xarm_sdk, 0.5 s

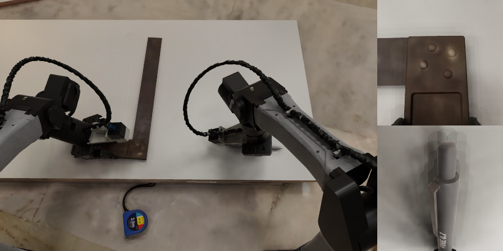R 284 -222 81, -3 -28 -96, 99 -12 1, 8. L 291 143 86, -6 -61 -79, -99 10 0, 50. Camera 53 -41 792, 38 0 -92, -3 -100 -1
right.set_servo_cartesian([283.6, -222.3, 80.6, 179.7, 16.1, 82.9])
right.set_gripper_position(77)
left.set_servo_cartesian([291.0, 143.4, 86.2, 179.9, -37.8, -95.8])
left.set_gripper_position(459)

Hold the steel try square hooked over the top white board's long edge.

right.set_servo_cartesian([261.0, -228.2, 162.3, 182.4, 4.0, 79.3])
right.set_gripper_position(0)
left.set_servo_cartesian([253.9, 72.0, 128.3, 183.3, -37.8, -96.1])
left.set_gripper_position(76)
